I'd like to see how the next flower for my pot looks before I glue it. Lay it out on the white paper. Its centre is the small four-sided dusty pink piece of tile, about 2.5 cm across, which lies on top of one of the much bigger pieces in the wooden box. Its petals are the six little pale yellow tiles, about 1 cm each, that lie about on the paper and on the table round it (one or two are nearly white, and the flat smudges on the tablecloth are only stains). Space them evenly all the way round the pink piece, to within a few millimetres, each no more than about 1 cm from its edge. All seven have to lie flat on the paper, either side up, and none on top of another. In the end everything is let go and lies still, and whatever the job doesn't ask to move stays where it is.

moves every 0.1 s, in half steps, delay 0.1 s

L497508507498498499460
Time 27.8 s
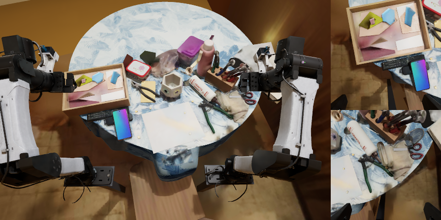C562 R585643353497590544600502501094 L406640350499589546600500503095

L494514517497498501460
L486536540494494499460
L478554563491492500477
L468574589487488499487
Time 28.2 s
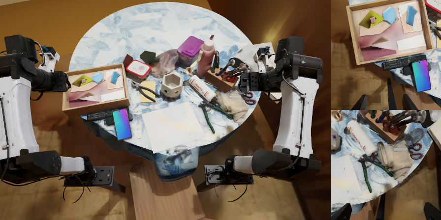C562 R585643353497590544600502501094 L405643353498590543600500504040

L463584606487488499500
L459590615489486499500
L457588619489486499500
L456580621493486501500
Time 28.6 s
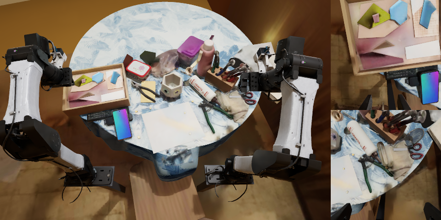C562 R585643353497590544600502501094 L400660367498595531600499509033

L455572622495486502500
L456572621495486502500
L456576616491484500500
L462572602491484500500
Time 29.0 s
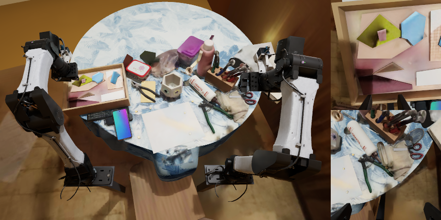C562 R585643353497590544600502501094 L394675386497597523599499515033

L468570584489484499500
L480556553490486498500
L487544534492488499500
L498538514492490499500
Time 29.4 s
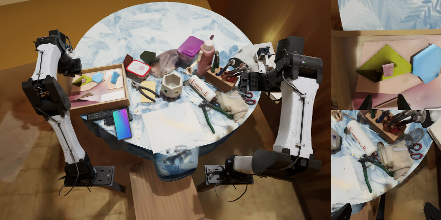C562 R585643353497590544600502501094 L389687401496598519598500521033

L501534507494492499500
L502536505496494498500
L504538506
L504540506
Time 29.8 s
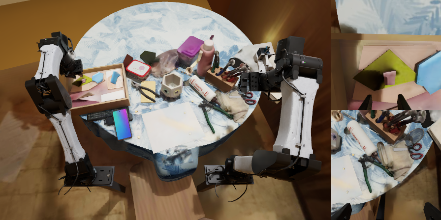C562 R585643353497590544600502501094 L388691402496598518597500524033

L506536507
L506528507
L506526505
L507524503
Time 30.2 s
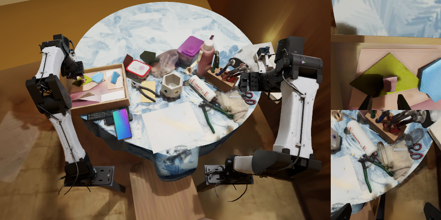C562 R585643353497590544600502501094 L388694403496598518597500525033

L506520501
L507520499
L507520499
L507518499
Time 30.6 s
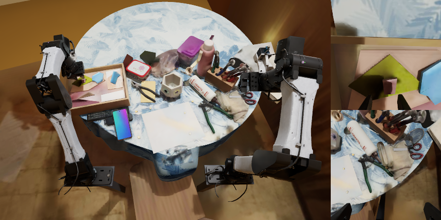C562 R585643353497590544600502501094 L388695403496598519597500525033

L507518499
L507518499
L507518499
L507516499
L507518499
L505516498
L503512497
L503510497
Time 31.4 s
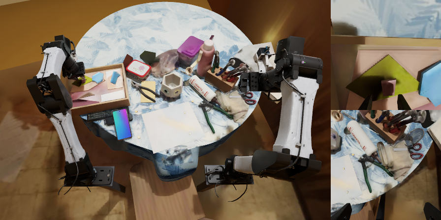C562 R585643353497590544600502501094 L389696403496598518597500525033

L503510497
L503510497
L503510497
L503510497
L503510497
L503508499
L501506498
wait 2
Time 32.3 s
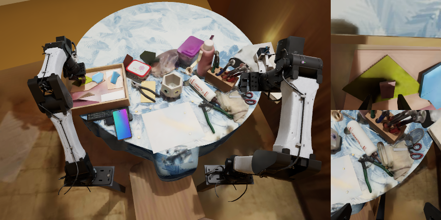C562 R585643353497590544600502501094 L389697403496599517597500525033

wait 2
L500504500
L502512501
L504518502
L503518503
L501512507
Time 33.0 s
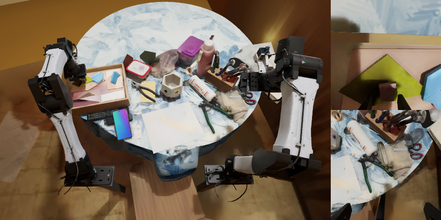C562 R585643353497590544600502501094 L390699402496599515597500526033

L501508507
L499504506
L500504504
L500502504
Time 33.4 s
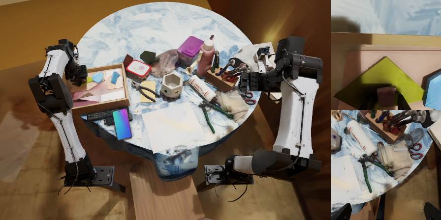C562 R585643353497590544600502501094 L390701403496599515597500526033

L500502504
L500500504
L500500504
L500500504
L500500504
L500500504
L500500504
L500500504
L500500504
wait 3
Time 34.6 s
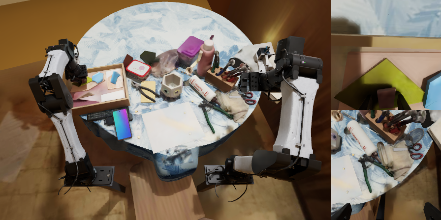C562 R585643353497590544600502501094 L390701403496599516597500526033

hold
hold
L500502500500502500467
L500502500499500502467
L502502496498502499482
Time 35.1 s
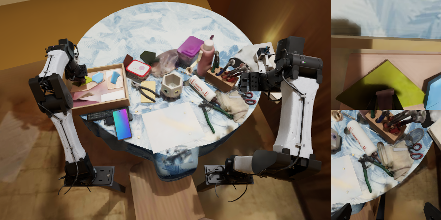C562 R585643353497590544600502501094 L389701404495598517597501526019

L502502496498502499481
L502500496498502499481
L501482503
L500460509
L510444502
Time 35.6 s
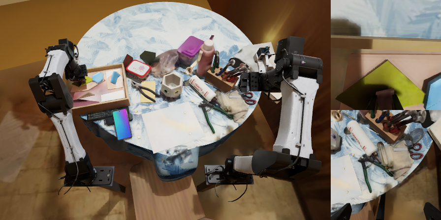C562 R585643353497590544600502501094 L389701404495598517597501526019

L522436490498504499490
L554446459496510498490
L579444443496514498490
L608440426502516501490
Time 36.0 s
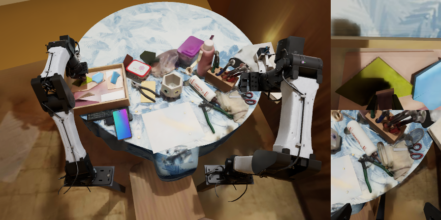C562 R585643353497590544600502501094 L394698403496599514597501523019

L624432431511516501490
L633440431514514502490
L630450436515514500490
L626462436513512501490
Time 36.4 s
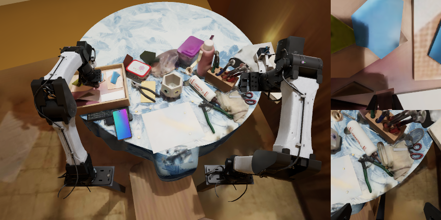C562 R585643353497590544600502501094 L416694388498599511599500511019

L625466434513510501490
L623470433511508501490
L624472431512508499490
L623476433512506499490
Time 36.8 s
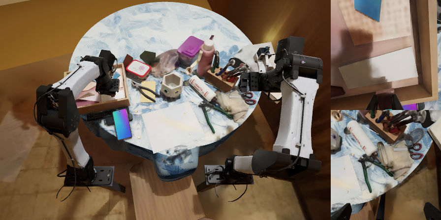C562 R585643353497590544600502501094 L439693375499599513600501499019

L623480428511506501490
L625484429509506500490
L625488429510506498490
L622492430508504497490
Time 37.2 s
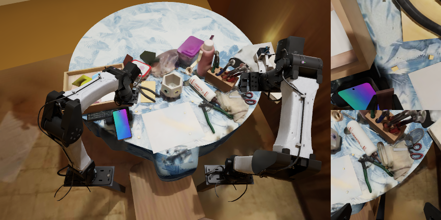C562 R585643353497590544600502501094 L462695362500599514599502489019

L620494429508504497490
L621498432507504499490
L623508433506504501490
L611514445504504500490
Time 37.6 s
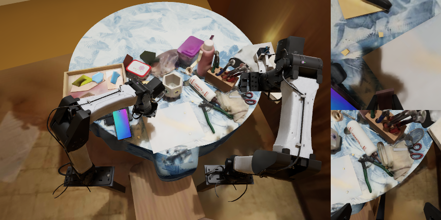C562 R585643353497590544600502501094 L484697348502599515598501479019

L601512456505504498490
L573508476505502498490
L553510489507502499490
L530514501507500499490
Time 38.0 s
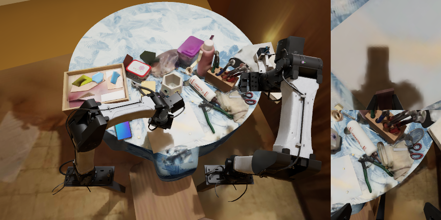C562 R585643353497590544600502501094 L500702338503599515596501473019

L519520506
L513522510
L505528509
L502526505
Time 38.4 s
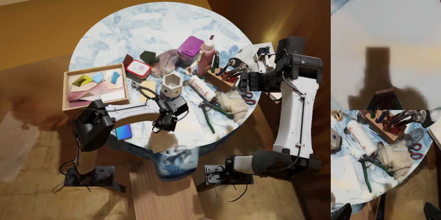C562 R585643353497590544600502501094 L504706338505598517596500473019

L503520503
L502510505
L500506504
L496502505
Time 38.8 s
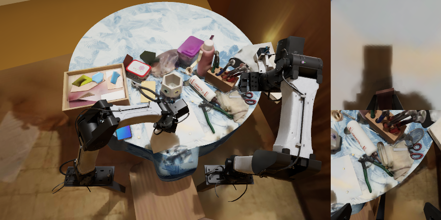C562 R585643353497590544600502501094 L505710338505598517596500473019

L492500503
L492500503
L492498503
L492498503
L492498503
L492498503
L492498503
L492498503
L493498501
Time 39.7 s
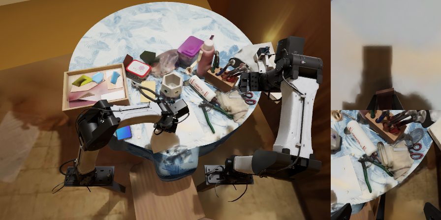C562 R585643353497590544600502501094 L505710338505598518596500473019

L493498501
L493498501
L493498501
L493498501
L494498499
L496498500
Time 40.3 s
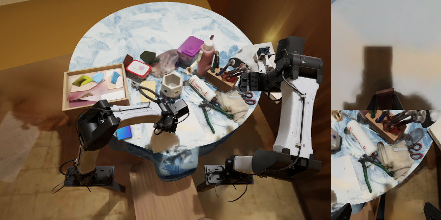C562 R585643353497590544600502501094 L504710339504598518596501473019

hold
hold
hold
hold
hold
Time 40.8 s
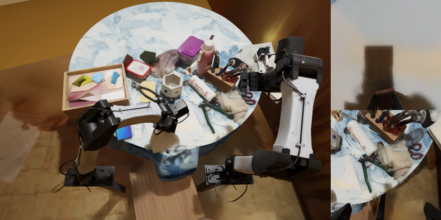C562 R585643353497590544600502501094 L504710338503598518596502473019

L504498502
L504498502
L504502502
L506506501
L504512500
L504514500
L504512500
L504512500
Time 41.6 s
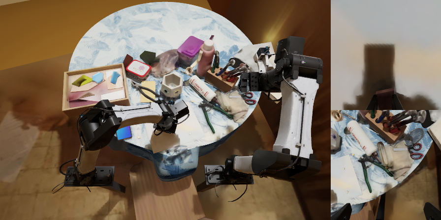C562 R585643353497590544600502501094 L504712338503598518596502473019

L503510499
L501510498
L498510499
L498508499
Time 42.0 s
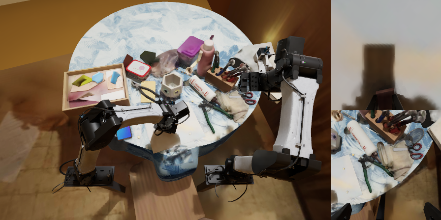C562 R585643353497590544600502501094 L505712338503598518596502473019

L496508498
L496508498
L496508498
L496508498
L496508498
L496508498
L496508498
L498506499
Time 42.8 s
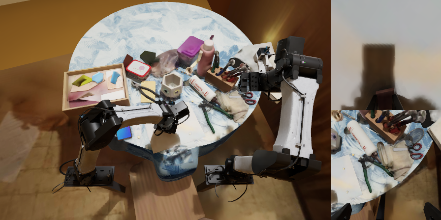C562 R585643353497590544600502501094 L504713338503598518596502473019

hold
hold
hold
hold
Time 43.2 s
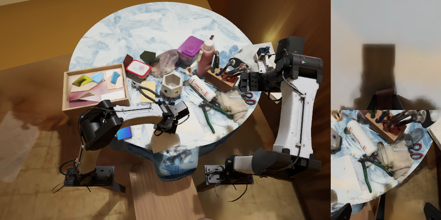C562 R585643353497590544600502501094 L504713338503598518596502473019

L498500499499502502514
L498500499499502502513
L498500499499502502511
hold
hold
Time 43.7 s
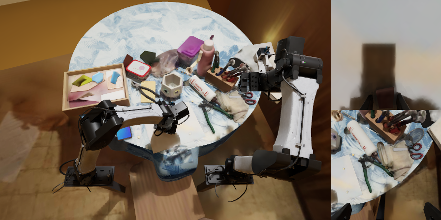C562 R585643353497590544600502501094 L504713338503598518596502473031

hold
L505480502
L510464507
L506450516498500499500
L497446521
L471454535493498501493
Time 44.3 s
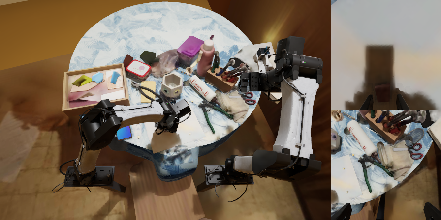C562 R585643353497590544600502501094 L506709339503598518596502473031

L452458548488496501493
L435462571485494500500
L428468581483496499500
L423476582480498500500
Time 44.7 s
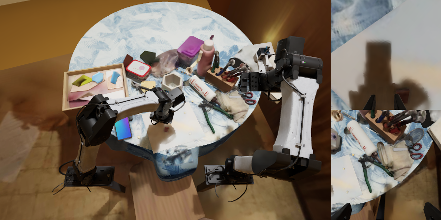C562 R585643353497590544600502501094 L498705349500599514597503477025

L424486580478500501500
L433496566477502503500
L440498554479502502500
L461502533482502501500
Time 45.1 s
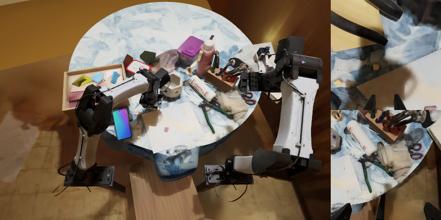C562 R585643353497590544600502501094 L484704364498600505598503482025

L476506518486502498500
L498514504491502496500
L510524498494498495500
L513526500495498496500
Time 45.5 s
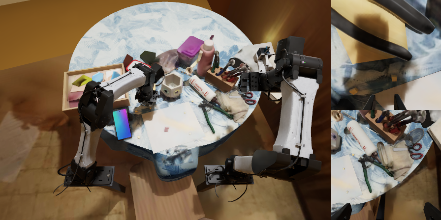C562 R585643353497590544600502501094 L480706369496600500598504482025

L515532500498496495500
L514530498498496495500
L514526498498496495500
L514518498
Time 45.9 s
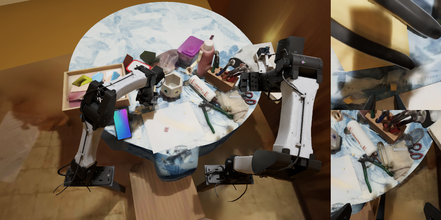C562 R585643353497590544600502501094 L480710369496600499598504482025

L514514498
L511508496
L509506495
L509506495
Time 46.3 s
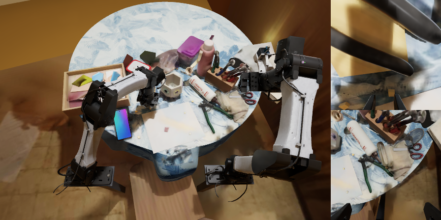C562 R585643353497590544600502501094 L481712369497600499598503483025

L507506494
L507504494
L508504493
L508504493
L508504493
L508504493
L507504494
L507504494
L503504497
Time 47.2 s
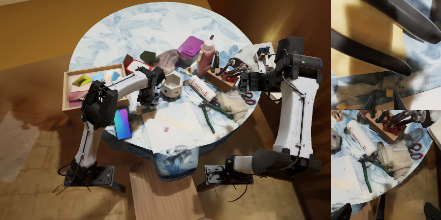C562 R585643353497590544600502501094 L482712369497600499599502483025

L503504497
L502504496
L501504498
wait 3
L504506495
L505510494
L505510494
L507510494
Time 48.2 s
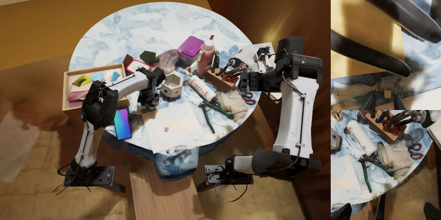C562 R585643353497590544600502501094 L482713368498600498599502484025

L505506498
L503504499
hold
hold
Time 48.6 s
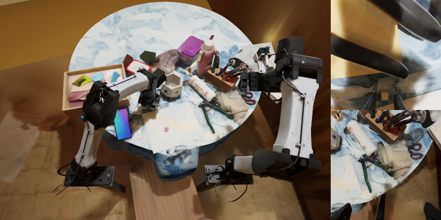C562 R585643353497590544600502501094 L483714368498600498599502484025

hold
hold
L500502500500500500475
L500502500500500500475
L500500500500500500492
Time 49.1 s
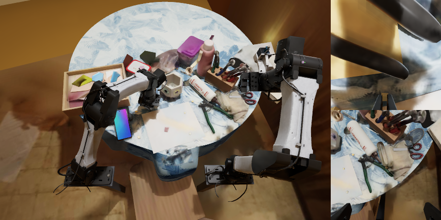C562 R585643353497590544600502501094 L483714368498600498599501484007

L500500500500500500494
L500500500500500500494
L500500500500500500494
L503482503
L507462510
L512448499500502500494
L516438485503504499494
L524444443500510500494
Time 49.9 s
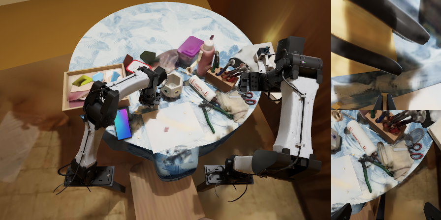C562 R585643353497590544600502501094 L484711368498600498599501484007

L535440415500514500494
L549436384503516497494
L558438368506516496494
L555448375507514494494
